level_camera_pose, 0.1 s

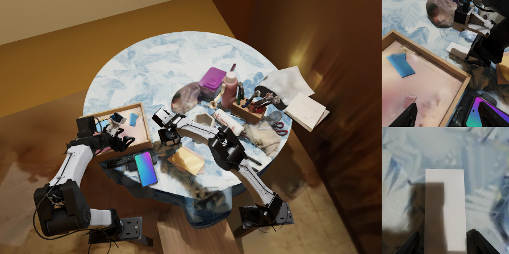R -129 926 540, -19 92 34, 93 6 36, 65. L -300 794 471, 51 63 58, 77 -4 -63, 74. Camera 942, -2 84 54, 100 2 0
R468731385481592534593506536065 L425698368551563558577496437074

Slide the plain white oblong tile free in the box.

R468732385478592534593509537065 L425698368551563558577496437073
